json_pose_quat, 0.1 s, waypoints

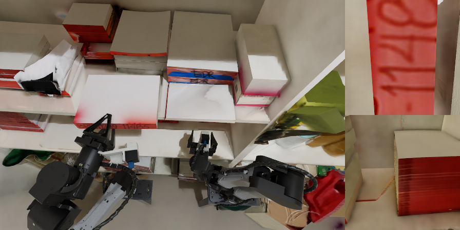R 230 -88 137, 99 -8 -9, -8 -100 2, 82. L 121 215 446, 97 -23 1, 1 0 -100, 33. Camera -96 39 887, 48 1 -87, 5 -100 1
{"right": {"position": [0.230, -0.088, 0.137], "rotation": [0.034, 0.739, -0.020, 0.673], "gripper": 0.082}, "left": {"position": [0.121, 0.215, 0.446], "rotation": [0.442, -0.435, 0.553, -0.556], "gripper": 0.033}}

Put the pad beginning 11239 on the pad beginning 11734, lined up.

{"right": {"rotation": [0.032, 0.737, -0.026, 0.675], "gripper": 0.083}, "left": {"position": [0.075, 0.222, 0.465], "rotation": [0.452, -0.426, 0.527, -0.580], "gripper": 0.000}}
